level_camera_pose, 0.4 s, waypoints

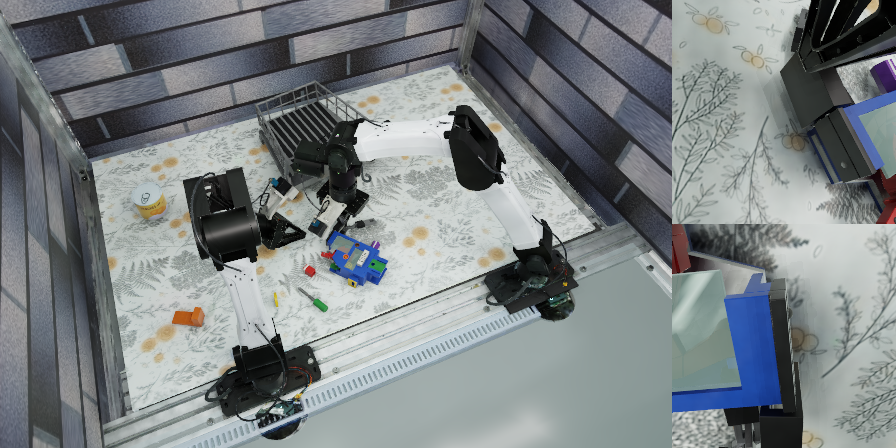R 14 905 677, 0 100 0, -82 0 57, 13. L -86 911 640, 81 55 22, 50 -43 -75, 17. Camera 955, 0 81 59, 100 0 0
R503726419500600500418500557013 L478728410581555522550457425017

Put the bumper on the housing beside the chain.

R503726420500600501416499555000 L478728410580556522550457425017
